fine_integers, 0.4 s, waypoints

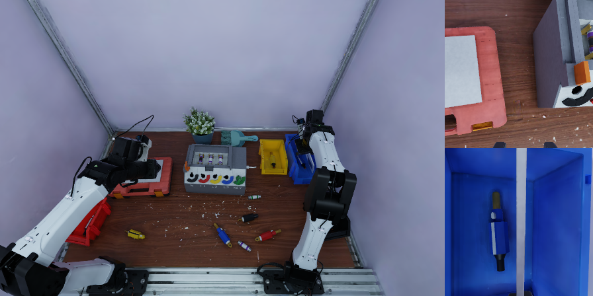R 484 -438 156, 43 -28 -86, 6 -94 34, 4. L 328 189 233, 60 -22 -77, -11 -98 19, 26. Camera -117 -69 877, 64 1 -77, 0 -100 -1
48357,-43791,15624,27452,1939,6041,404,32801,18937,23312,27627,-571,9479,2635

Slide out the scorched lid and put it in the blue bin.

48369,-43791,15677,27452,1939,6041,2460,32799,18932,23307,27626,-574,9475,2632
